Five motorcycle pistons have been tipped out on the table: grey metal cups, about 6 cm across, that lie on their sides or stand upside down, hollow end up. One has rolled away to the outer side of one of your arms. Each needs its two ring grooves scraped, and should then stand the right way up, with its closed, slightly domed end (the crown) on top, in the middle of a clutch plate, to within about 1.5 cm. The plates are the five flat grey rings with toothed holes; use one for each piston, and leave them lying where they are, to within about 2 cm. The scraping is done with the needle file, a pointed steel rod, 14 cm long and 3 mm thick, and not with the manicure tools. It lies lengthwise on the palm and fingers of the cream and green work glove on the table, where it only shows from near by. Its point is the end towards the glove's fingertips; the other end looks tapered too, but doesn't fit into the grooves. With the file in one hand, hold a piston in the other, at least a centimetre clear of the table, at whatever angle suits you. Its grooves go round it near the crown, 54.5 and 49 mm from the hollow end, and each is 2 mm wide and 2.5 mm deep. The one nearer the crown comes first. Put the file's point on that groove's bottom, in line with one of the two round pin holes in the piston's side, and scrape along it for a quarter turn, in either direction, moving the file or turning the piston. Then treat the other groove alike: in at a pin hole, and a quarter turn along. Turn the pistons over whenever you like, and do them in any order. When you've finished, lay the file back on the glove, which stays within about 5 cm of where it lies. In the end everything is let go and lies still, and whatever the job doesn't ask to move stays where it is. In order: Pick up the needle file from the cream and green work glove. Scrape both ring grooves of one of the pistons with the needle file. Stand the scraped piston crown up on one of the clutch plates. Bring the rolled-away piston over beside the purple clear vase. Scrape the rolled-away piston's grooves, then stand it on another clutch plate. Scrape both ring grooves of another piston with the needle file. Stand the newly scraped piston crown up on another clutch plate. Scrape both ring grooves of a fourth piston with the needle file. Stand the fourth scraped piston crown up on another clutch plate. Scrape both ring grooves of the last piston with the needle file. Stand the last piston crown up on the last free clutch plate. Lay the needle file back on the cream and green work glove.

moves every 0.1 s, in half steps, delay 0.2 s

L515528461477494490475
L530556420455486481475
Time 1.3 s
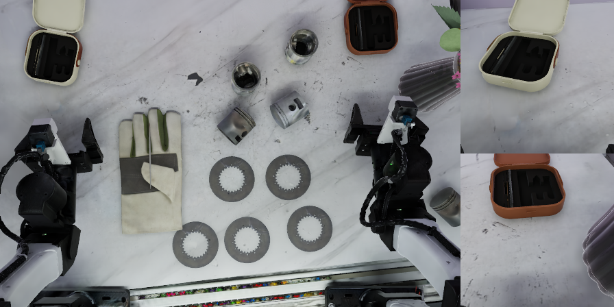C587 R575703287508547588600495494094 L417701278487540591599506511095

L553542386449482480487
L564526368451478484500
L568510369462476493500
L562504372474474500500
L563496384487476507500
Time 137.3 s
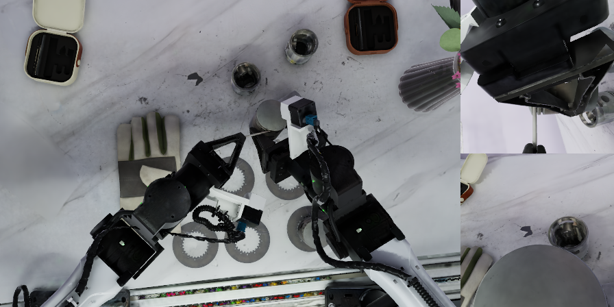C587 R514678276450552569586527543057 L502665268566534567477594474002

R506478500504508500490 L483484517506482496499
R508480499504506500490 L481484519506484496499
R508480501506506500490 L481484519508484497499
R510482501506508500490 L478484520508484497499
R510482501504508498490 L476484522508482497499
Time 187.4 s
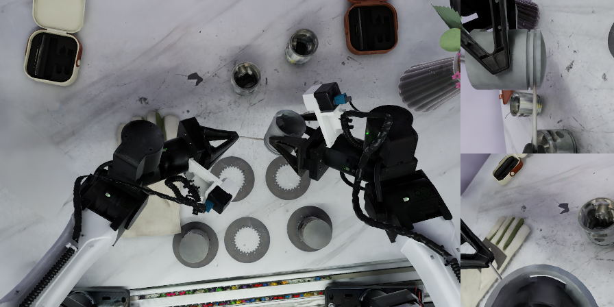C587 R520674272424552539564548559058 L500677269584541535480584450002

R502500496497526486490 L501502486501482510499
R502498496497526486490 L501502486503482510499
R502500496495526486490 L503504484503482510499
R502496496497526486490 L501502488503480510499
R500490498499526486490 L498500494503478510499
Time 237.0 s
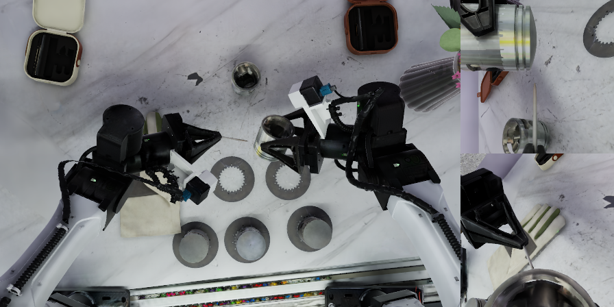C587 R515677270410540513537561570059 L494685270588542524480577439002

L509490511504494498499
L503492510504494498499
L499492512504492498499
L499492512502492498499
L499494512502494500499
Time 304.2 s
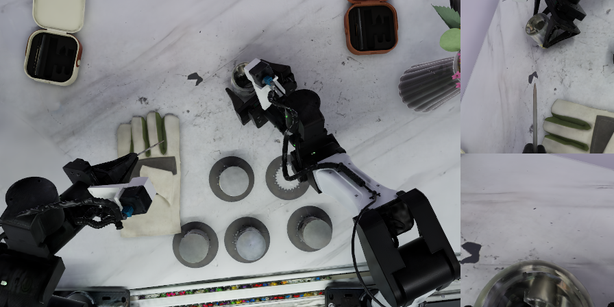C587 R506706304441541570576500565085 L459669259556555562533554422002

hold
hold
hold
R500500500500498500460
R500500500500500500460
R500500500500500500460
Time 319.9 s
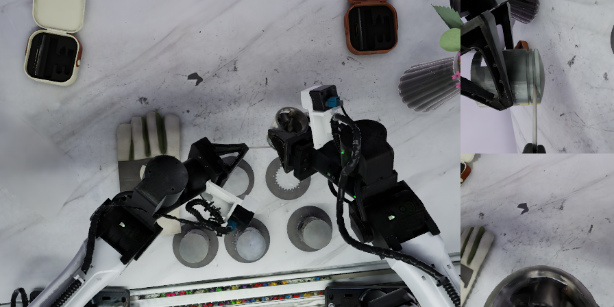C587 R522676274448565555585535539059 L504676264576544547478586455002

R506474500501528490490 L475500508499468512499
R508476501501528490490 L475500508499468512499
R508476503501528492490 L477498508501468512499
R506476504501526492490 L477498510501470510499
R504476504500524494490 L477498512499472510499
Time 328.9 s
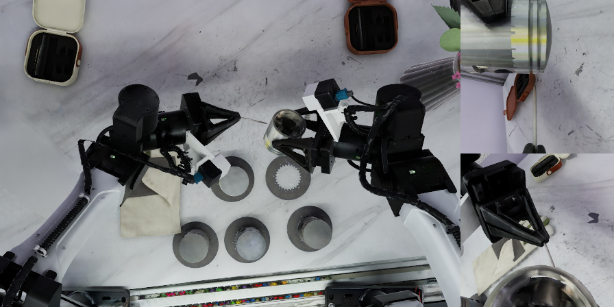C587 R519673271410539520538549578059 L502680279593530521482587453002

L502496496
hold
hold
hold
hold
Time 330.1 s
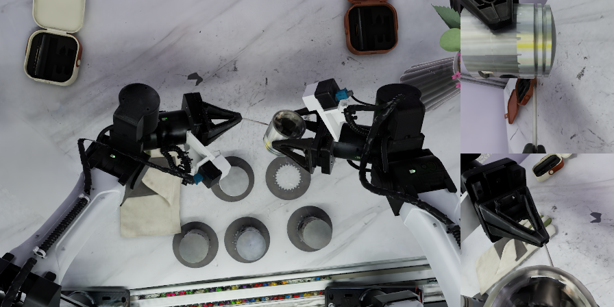C587 R519672271410539519538549578059 L502680278593530520482587453002

L500500500504500500499
L500500498508502501499
L500498496508504501499
L503498492508506499499
L503498490504506498499
L503498488502508496499
L503498490512510499499
L503498492522510502499
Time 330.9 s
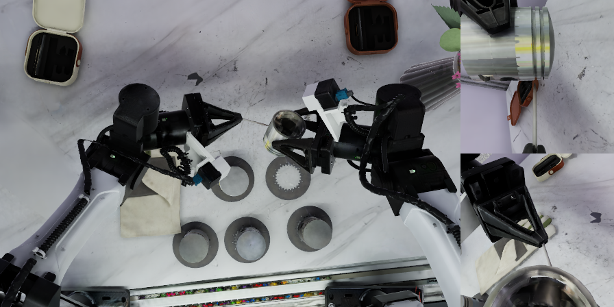C587 R519672271410539519538549578059 L502679277594529518481588456002

L503498492520510502499
L500500494514508501499
L501500492490502497499
L503500492470496494499
L500502496476496494499
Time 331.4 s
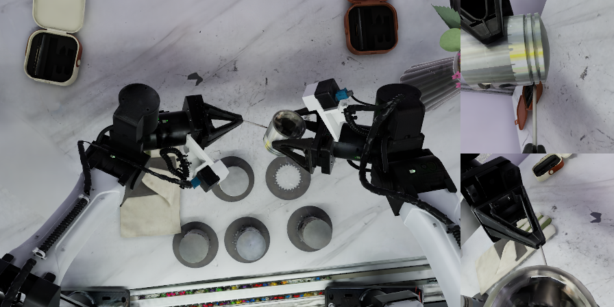C587 R519672271410539519538549578059 L503679277594529517479591464002

L500502498490498497499
hold
hold
hold
hold
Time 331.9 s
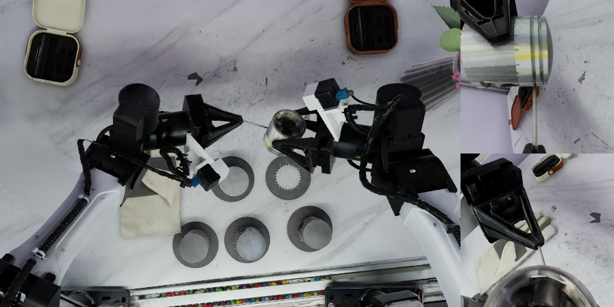C587 R519672271410539520538549578059 L503679277594529517481588457002

R500500502 L502500494496496502499
R500500504502502500490 L503498488490494501499
R502502504502504498490 L503498486492492503499
R502504504500508496490 L501498484494494502499
R504506504498512494490 L501498484496494504499
R506508506499518490490 L501498482496494504499
R506506502497522488490 L502496478498490506499
R506504500497524488490 L502498476498488506499
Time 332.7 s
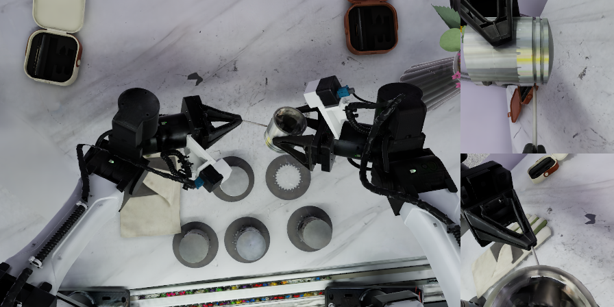C587 R520673273412540524543549576059 L502678277592531523482587455002

R500502496497524488490 L500500478497486508499
R497502492497524488490 L499504484497484508499
R497504492495524488490 L497506486497484510499
R497502490495524488490 L497506486497482510499
R497502492495524490490 L497506486497482510499
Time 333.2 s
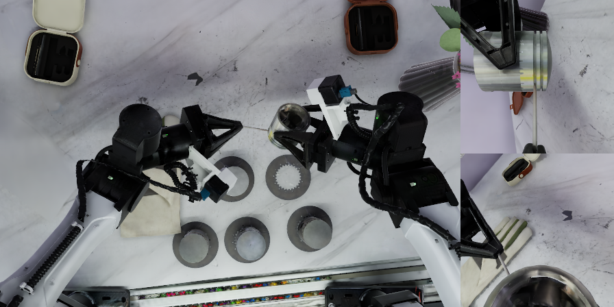C587 R521673275420548536558546568059 L502676273589534530482587455002

R497504490495524490490 L497506484497482510499
R499506488495524490490 L499508484497482510499
R499506488495524490490 L497510486497480510499
R499504488493524489490 L497510488499480510499
R499504488493524489490 L497508488499480510499
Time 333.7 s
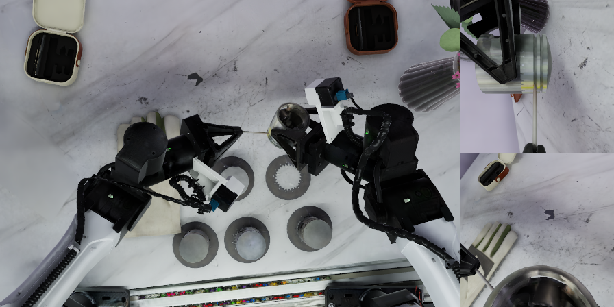C587 R522673275430555546570542557059 L502674271584538539481587455002

R499502486493524489490 L495508490499480510499
R499500488495522490490 L494506494499478510499
R499496488495522490490 L494504494499478510499
R499494490495524490490 L494502496501478508499
R499492490495524490490 L492500497501476508499
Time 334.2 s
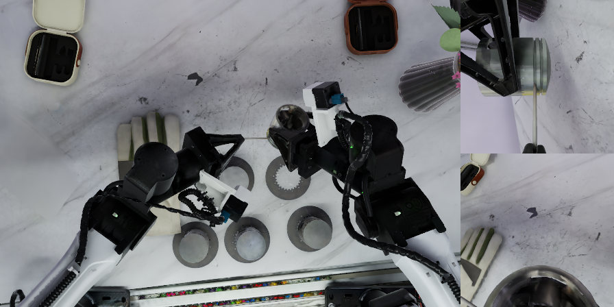C587 R522674275442561553581538545059 L503674267578543546480586454002

R499490490497524490490 L492498499503476508499
R501488492497524490490 L494496500503476508499
R501488492497524490490 L494496500503476508499
R501486492497524490490 L494494502504474506499
R500486494499524490490 L494494502504474506499
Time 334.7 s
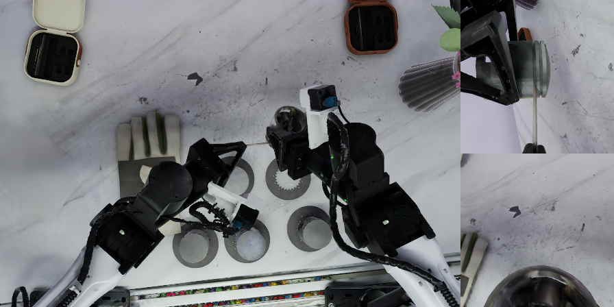C587 R522675274455568558589533531059 L504673264571546554479586453002

R498488494499522492490 L496496502504476506499
R496490496498520494490 L496496504504478506499
R492490497498514496490 L496496506504482506499
R488490499500510498490 L495496508502486504499
R488488499 L497494508502490502499
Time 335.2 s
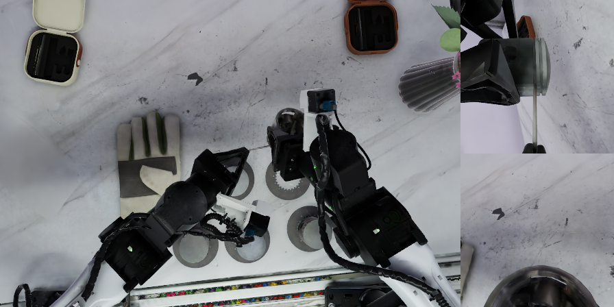C587 R522675274467572561594527519059 L504672262563547561480586454002

R488486499 L497494508500492500499
R492488499 L495494510500492500499
R494488500504502500490 L493494512502492500499
R496492498 L491494513502490502499
R498492498502500498490 L491496515502490502499
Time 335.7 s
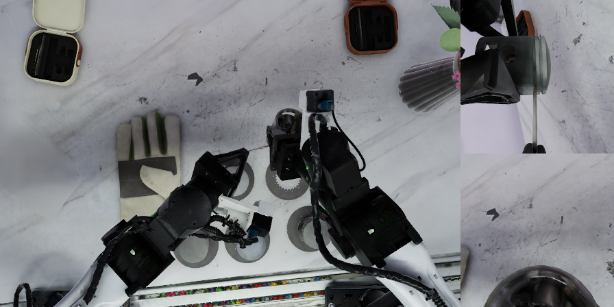C587 R522675274470573562595526516059 L504672262562548562480586453002

R498492498 L491496515502490502499
R498492498 L493496514502492502499
R498494498 L493496512502492500499
R498494498 L493496512502492500499
R498494498 L493496512502492500499
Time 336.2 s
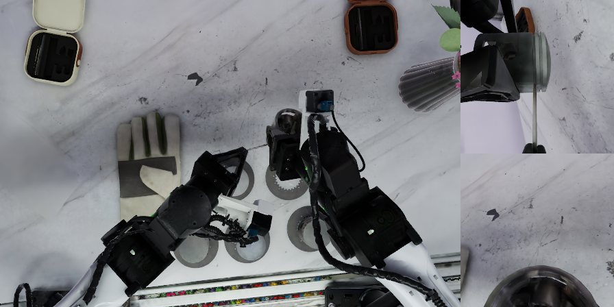C587 R522675274470573562595526516059 L504672262561548563480586453002

R498496498 L495496510500494500499
R498496498 L497496508
L499496508
L500496506
L500498506
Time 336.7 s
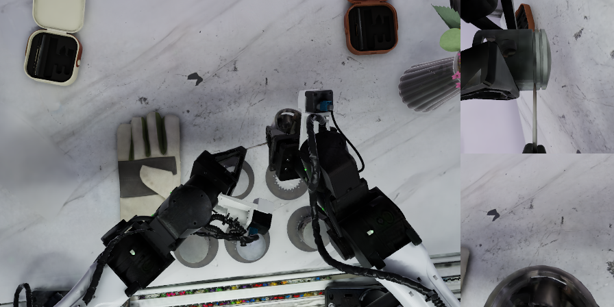C587 R522674274470573562595525516059 L503672263559549564480586453002

L502498504
L502498504
L502498502
L502498502
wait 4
R500496504502502502490 L488516493496500506499
R500488506504502504490 L475530486491500509499
R500488506 L447520456485502509499
R500490506 L422510424479502506499
R527516490488492477490 L384510423461490489499
R556544472474482450490 L366520438440480473499
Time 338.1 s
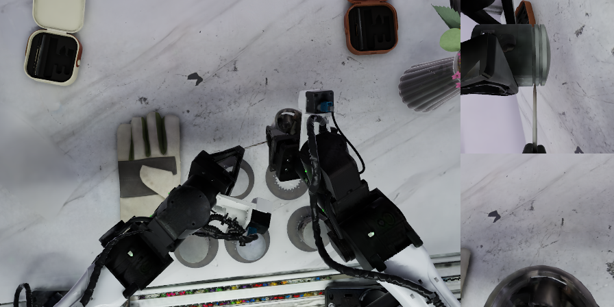C587 R522673273470572563595525517059 L499670261558549565481586452002

R585562464455470428490 L356542467426472464499
R603580460440462415490 L357558477421470460499
R619590463430458412490 L377562477429474460499
R626588457424452416490 L398554474441478461499
R626582451417448426490 L432546473456488471499
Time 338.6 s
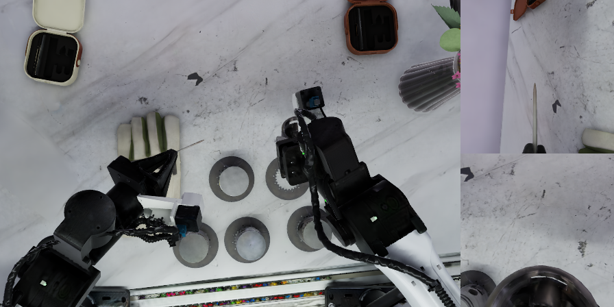C587 R531680270487590541595499531059 L469664262554551567518571432002

R624574449411446435490 L452540476469492480499
R620572453408446445490 L482538471477502490499
R618570455403448455490 L496538468480506494499
R601574460416460466490 L505538464482508497499
R587576464430470475490 L505536466484508499499
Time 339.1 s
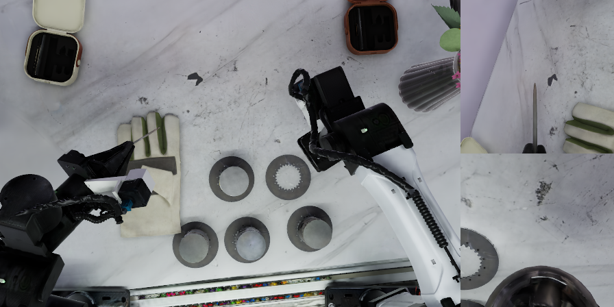C587 R548693269515599499578489561059 L458665264554551567534560428002

R561566459449482482490 L502536468484506499499
R543552459463492485490 L502538468484506499499
R533532462473498488490 L502532474486504499499
R531522462477500488490 L501524482490504499499
R531522462477500488490 L501512492
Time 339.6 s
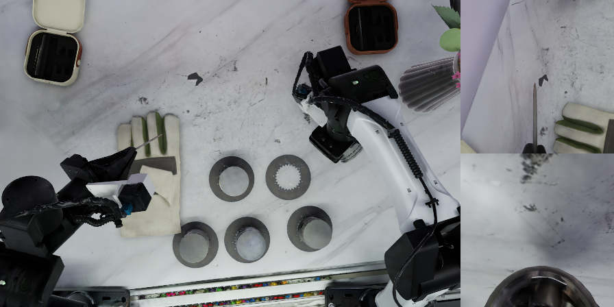C587 R555703269522596481570497571059 L459668260556554564533556424002

R531522460475500488490 L498504496
R531520460477500488490
R531520460477500488490
R529516462477502490490
R522506472483502493490
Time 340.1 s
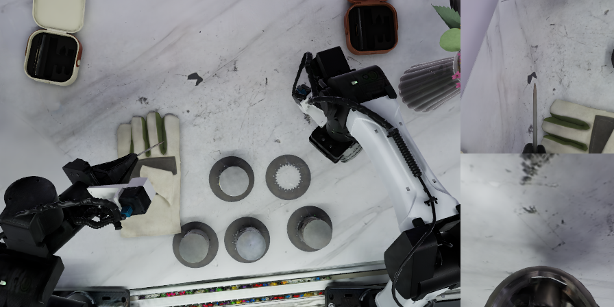C587 R556705268524595479570498572059 L459669259557555561533553422002

R513498481490500495490
R505494488
R500494494
R498494498
R498496502
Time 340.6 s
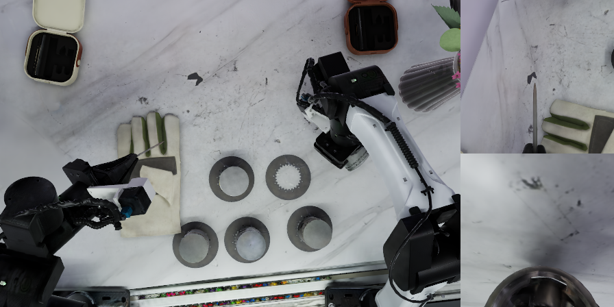C587 R559707264527592472570501571059 L459669259557555561533553422002

R498496502
R498496502
R498496504
R498496504
R498496504
R498496504
R498496504
R498496504
R500496504
R500496504
R498498504
R498498502
R498508506
R497518508
R497524508
R498530504
R500530500
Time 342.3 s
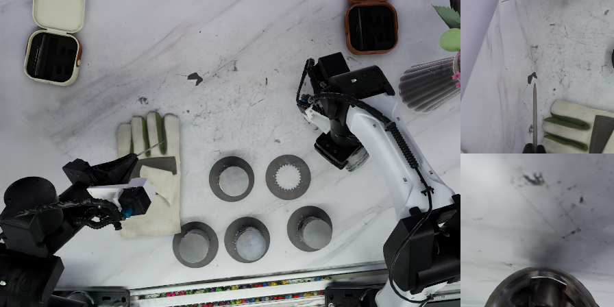C587 R559707265527592472570501571059 L459669259557555562533554422002

R502530494
R502526494
R500522494
R500520496496500500528
R500518496496500500528
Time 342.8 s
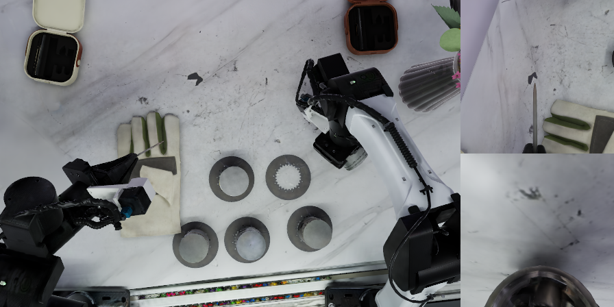C587 R559708265527593473570500571059 L459669259557555562533554422002

R500518496496500500524
R500518496
R500518496
R500518496
R494512504504500506500
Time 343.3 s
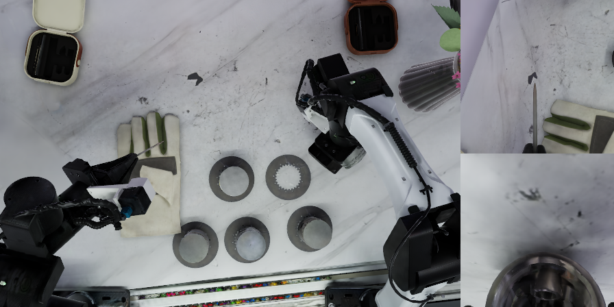C587 R559709265527593473570501571085 L459669259557555562533554422002

R489504511509498513500
R480490525528498530500
R475474538545496544500
R475460544564498561500
R470456556577496570500
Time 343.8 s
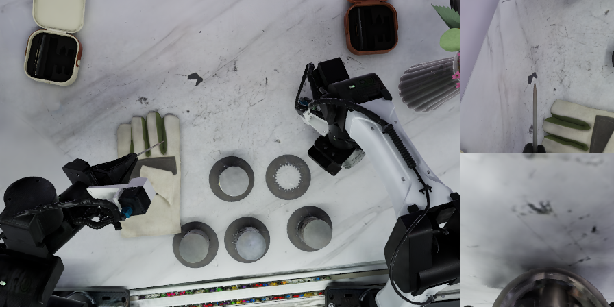C587 R559711264521595477569502573085 L459669259557555562533554422002

R470464552581494574500
R468466554580492576500
R466462556582490576500
R465452560586490577500
R467440562591488575500
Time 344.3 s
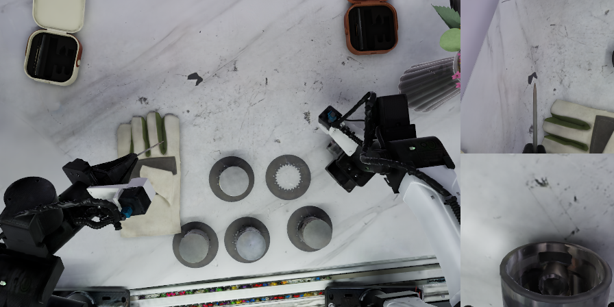C587 R560709262482597514570503571085 L459669259557555562533554422002

R471428562595486573500
R478424556597486572500
R482420551599486568500
R485436539588488557500
R489448533577490548500
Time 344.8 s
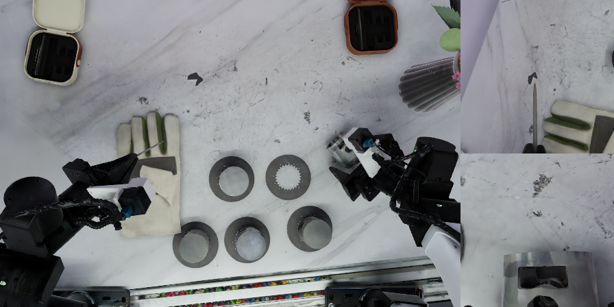C587 R559709263448569550572503570085 L459669259557555562533554422002

R490472521549492536500
R495486512530496526500
R495472516525494516500
R497466518523496510500
R497464516519496507500
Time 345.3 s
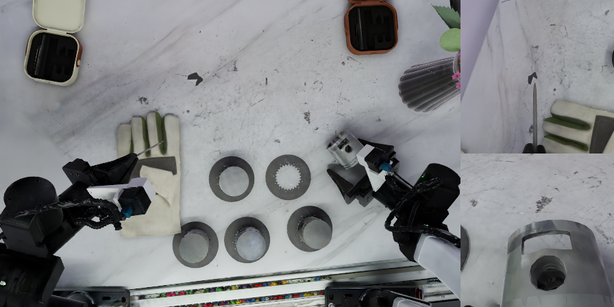C587 R559713263437547562572505570085 L459669259557555562533554422002

R495470512515496507500
R495474510512496507500
R495476510512496507500
R497480508510496505500
R500486506506498502500
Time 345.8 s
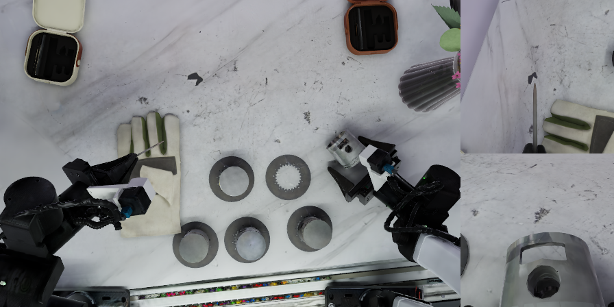C587 R559710264435542564571502570085 L459669259557555562533554422002

R500492504
R500496502
R502496502
R502498502
hold
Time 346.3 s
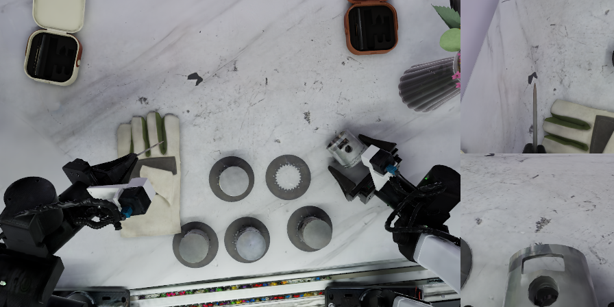C587 R558709264434540564570502571085 L459669259556555562533554422002

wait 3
R500498502502500498460
R502498502502500498460
R500498502502500498460
R500500502500500500460
R500500502500500500460
R500500502500500500460
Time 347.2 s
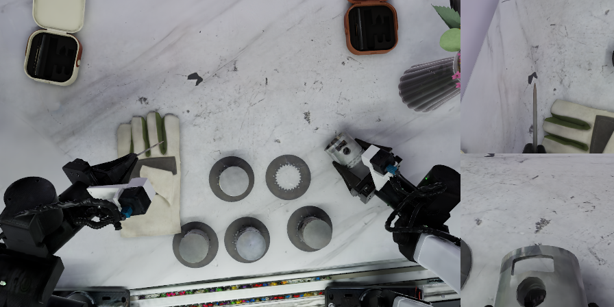C587 R558708264434539564570502571059 L459669259556555562533554422002

R497490484482502505490
R493480465463504509490
R483460457435512515490
R474450452412518519490
R466464451396524520490
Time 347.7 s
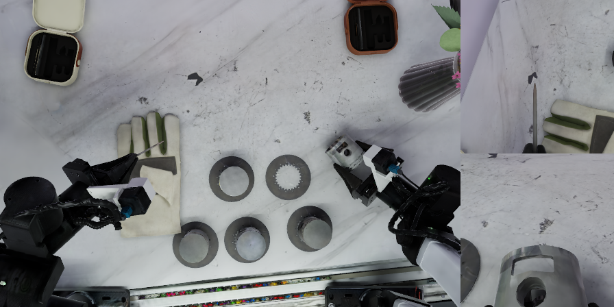C587 R558703263435544562571509569059 L459669259556555562533554422002

R458482445386526517490
R459504439379532511490
R461504439380534501490
R462504443382536491490
R466506443385536481490
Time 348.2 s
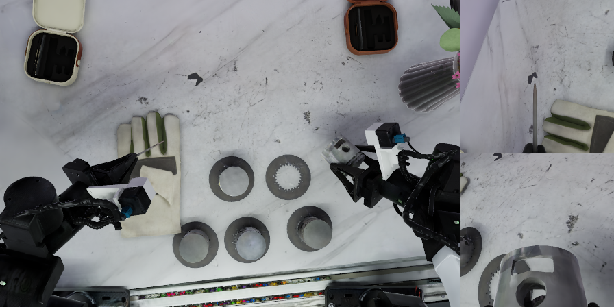C587 R550691260437567539577546545059 L459669259556555562533554422002

R470510442388538469490
R472512440391538462490
R474514440398538448490
R476514440402536438490
R474518446413532429490
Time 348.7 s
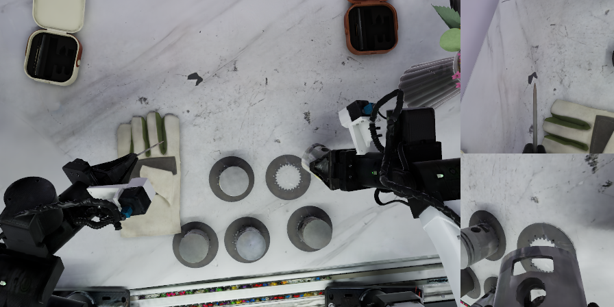C587 R541689257453588501588547501059 L459669259556555562533554422002

R474520452422530424490
R475538462441522433490
R480552466454514444490
R499552466469508462490
R510544471478504476490
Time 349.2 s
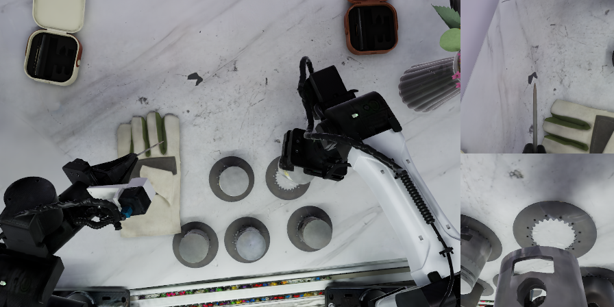C587 R529695255482594471597512479059 L459669259556555562533554422002

R516524475485502485490
R516516477489500487490
R516514477489500489490
R516514477487500489490
R516512475487500489490
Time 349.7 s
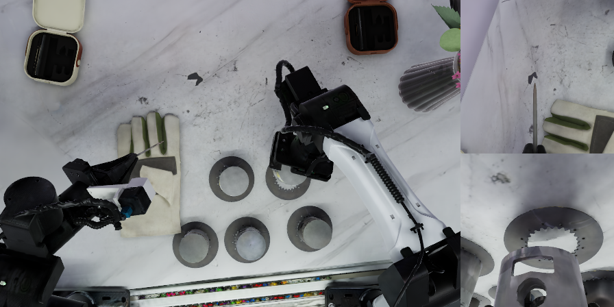C587 R528699255487594467597506477059 L459669259556555562533554422002

R516512477487500489490
R516510477489500489490
R514508479489498491490
R509504485492498493490
R503500490
